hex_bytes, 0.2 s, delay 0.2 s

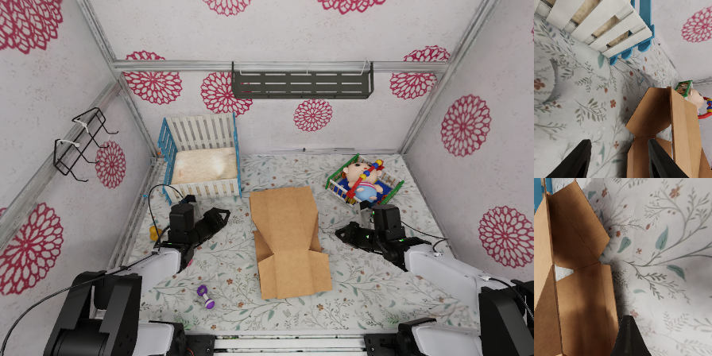R 227 726 365, -51 69 52, 79 61 -4, 0. L -158 705 415, 44 53 73, 66 -74 14, 51. Camera 803, -1 77 64, 100 1 0

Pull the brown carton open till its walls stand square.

7A27D584686F730875FFF79E84B85A76877E77B736
